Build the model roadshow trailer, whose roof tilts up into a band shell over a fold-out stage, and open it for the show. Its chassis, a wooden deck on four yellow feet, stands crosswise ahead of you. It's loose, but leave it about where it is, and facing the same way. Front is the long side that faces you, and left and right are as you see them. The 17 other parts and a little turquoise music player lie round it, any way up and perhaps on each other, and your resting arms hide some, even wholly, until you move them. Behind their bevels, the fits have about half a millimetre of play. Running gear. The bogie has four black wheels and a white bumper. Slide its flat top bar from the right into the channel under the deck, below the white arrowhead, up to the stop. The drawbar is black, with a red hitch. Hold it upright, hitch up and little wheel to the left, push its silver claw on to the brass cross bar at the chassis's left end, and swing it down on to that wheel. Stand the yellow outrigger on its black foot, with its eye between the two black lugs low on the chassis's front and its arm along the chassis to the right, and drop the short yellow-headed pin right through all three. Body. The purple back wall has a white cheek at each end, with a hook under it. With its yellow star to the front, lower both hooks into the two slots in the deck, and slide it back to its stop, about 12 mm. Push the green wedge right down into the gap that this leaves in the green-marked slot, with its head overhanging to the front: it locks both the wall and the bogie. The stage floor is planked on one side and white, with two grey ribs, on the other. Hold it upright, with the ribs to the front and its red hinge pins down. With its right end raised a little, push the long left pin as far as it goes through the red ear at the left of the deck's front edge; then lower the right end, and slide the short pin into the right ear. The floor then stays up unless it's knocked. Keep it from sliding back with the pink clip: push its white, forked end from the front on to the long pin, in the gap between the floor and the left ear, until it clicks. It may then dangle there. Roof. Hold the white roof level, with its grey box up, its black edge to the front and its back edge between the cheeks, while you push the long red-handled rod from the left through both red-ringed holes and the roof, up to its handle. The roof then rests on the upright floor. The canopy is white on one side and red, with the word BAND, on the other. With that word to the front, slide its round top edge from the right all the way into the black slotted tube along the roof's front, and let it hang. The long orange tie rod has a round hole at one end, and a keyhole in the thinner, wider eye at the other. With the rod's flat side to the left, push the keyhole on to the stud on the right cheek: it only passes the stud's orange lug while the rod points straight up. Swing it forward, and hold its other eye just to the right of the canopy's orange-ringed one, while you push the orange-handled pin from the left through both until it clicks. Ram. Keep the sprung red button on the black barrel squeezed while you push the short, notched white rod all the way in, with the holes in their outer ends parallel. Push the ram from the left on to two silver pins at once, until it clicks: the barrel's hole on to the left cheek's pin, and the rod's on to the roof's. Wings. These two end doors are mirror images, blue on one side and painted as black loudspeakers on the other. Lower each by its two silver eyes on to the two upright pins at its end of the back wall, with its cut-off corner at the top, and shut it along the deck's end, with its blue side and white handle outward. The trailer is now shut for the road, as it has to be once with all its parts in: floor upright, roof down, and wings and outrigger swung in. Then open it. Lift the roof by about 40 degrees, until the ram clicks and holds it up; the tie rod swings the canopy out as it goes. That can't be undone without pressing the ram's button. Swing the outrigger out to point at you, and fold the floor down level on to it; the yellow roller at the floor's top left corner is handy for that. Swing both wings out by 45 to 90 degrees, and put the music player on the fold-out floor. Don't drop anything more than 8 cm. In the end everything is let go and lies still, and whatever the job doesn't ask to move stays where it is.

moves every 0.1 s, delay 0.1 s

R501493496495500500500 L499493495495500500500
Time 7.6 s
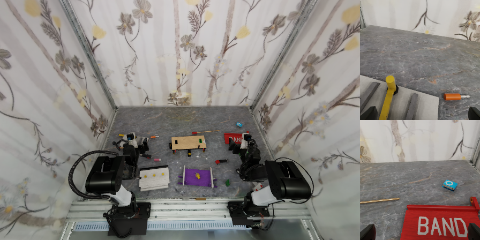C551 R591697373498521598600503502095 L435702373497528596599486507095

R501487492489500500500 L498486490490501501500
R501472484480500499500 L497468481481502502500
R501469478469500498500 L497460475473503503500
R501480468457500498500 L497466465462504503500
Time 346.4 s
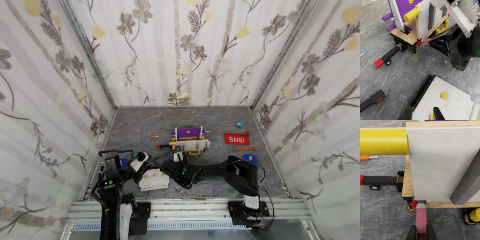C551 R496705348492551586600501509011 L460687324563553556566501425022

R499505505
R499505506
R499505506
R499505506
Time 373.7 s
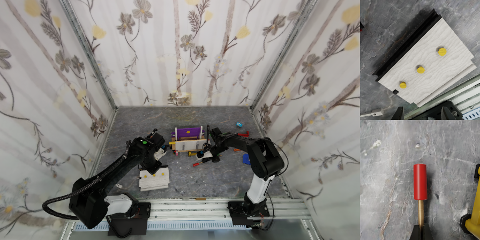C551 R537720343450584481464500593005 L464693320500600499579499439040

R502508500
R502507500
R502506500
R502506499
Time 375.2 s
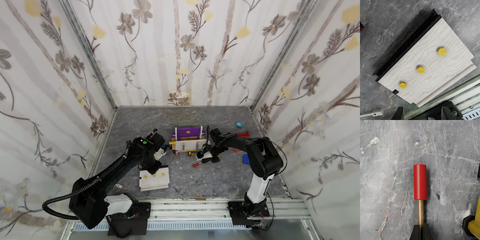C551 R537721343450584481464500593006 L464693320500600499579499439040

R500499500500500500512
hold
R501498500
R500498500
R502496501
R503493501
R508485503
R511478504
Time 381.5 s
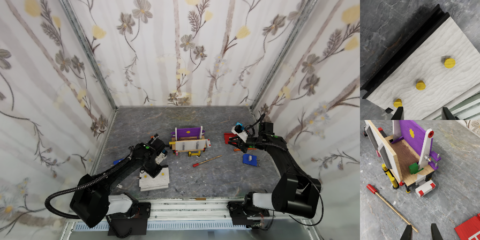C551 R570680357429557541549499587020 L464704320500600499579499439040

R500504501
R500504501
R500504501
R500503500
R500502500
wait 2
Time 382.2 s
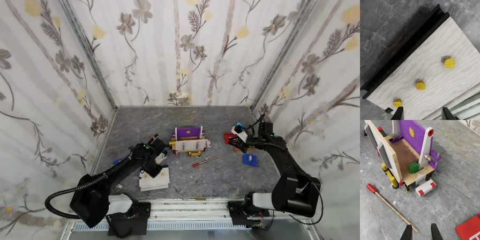C551 R570681358429558540549499587020 L464704320500600499579499439040

R499501500
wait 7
L500506500
L499512500
L499517501
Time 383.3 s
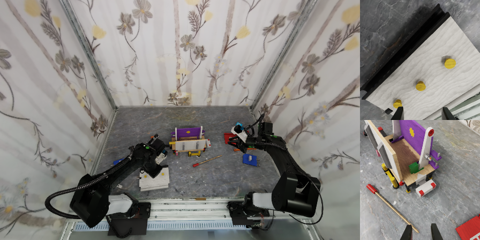C551 R570681358429557540549500587020 L464706319500600499579499439040

L500516502
L502513505502499500500
L502509506
L502507506
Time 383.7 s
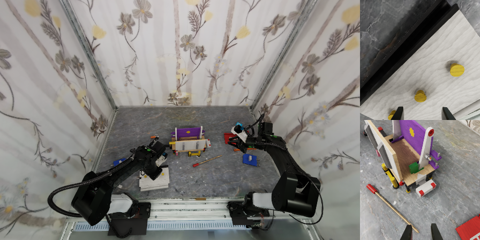C551 R570681358429557540549500587020 L464711319499600498579499438040

L501507504
L501508503
L501507503
L501506503
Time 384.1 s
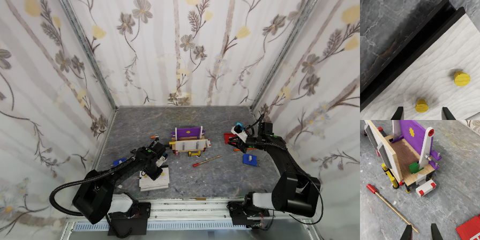C551 R570681358429557540549500587020 L464714319499600499579500438040

L501505503
L501503502
L500502502
L500500502
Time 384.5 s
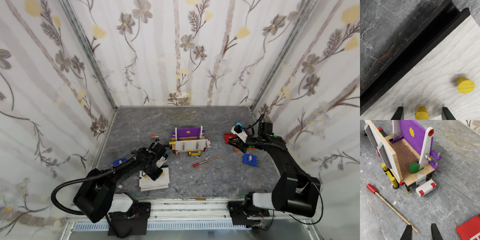C551 R570681358429557540549500587020 L464715320500600499579500438040

hold
hold
L500500501500499500476
L500500501500499500476
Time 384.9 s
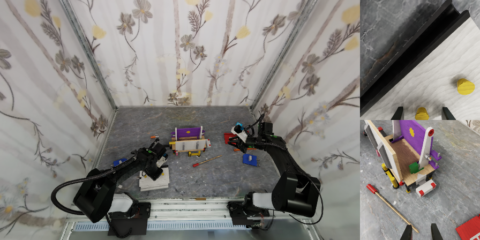C551 R570681358429557540549500587020 L464715320500600499579500438034

L500500501500499500485
hold
hold
hold
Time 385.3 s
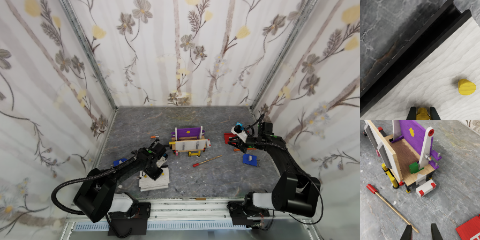C551 R570681358429557540549500587020 L464715320500600499579500438015

hold
L500499501500499500485
L500499501500499500485
L501499500500499500487
L501499500500499500487
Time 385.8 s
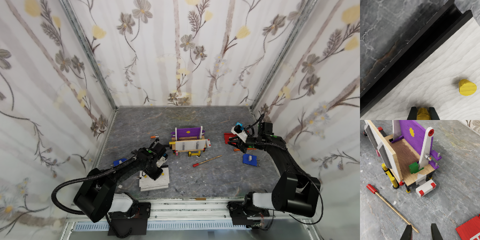C551 R570681358429557540549500587020 L464715320500600499579500439014

L500499501500499500487
L500494501
L501490500
L501479500
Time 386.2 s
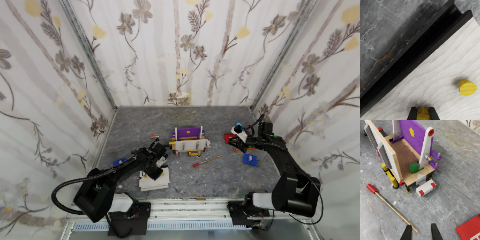C551 R570681358429557540549500587020 L464715320499600499579500439014

L501469501
L502473502
L501481500
L499489497
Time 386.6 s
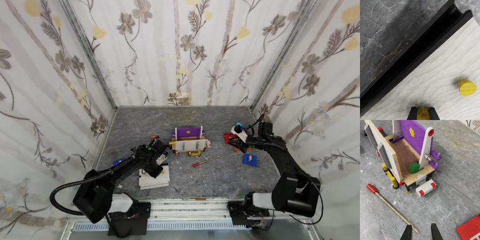C551 R570681358429557540549500587020 L464710321499600499580500439014

L499492498
L501492500
L501492501
L502492501
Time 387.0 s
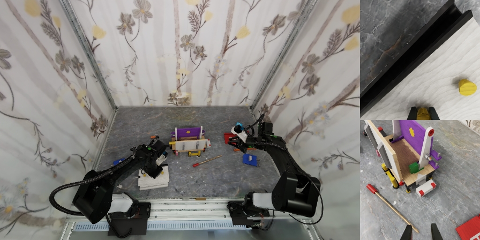C551 R570681358429557540549500587020 L464710320498600498580500439014

L502492501
L501492501
L502492501
L502492501
L502492501
L502492501
L502492501
L502492502
L502494502
L501497501
hold
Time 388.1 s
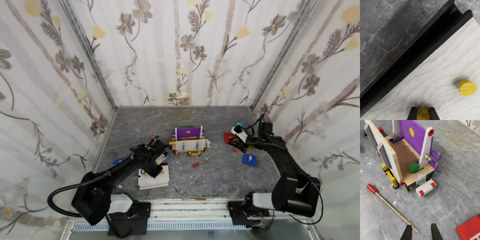C551 R570681358429557540549500587020 L464708320499600499580500440014

hold
R493493499489505503507 L508482509510511497490
R485485499478511505507 L515465517519521496490
R480476499468517507507 L523449525527530494490
R481471500462522507500 L527444529532535495490
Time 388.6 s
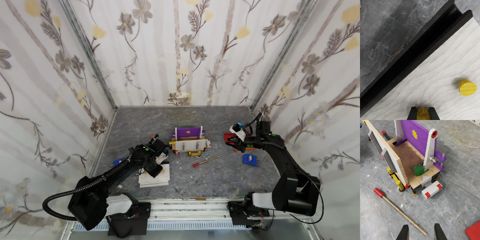C551 R566679357428559536551511585027 L466702322503600509574504432014

R483473497457525508505 L528447529533536497490
R483477495454527508500 L529449530534537497490
R483479493452527507505 L533447533535538496490
R482478492452527507500 L537443536538539495490
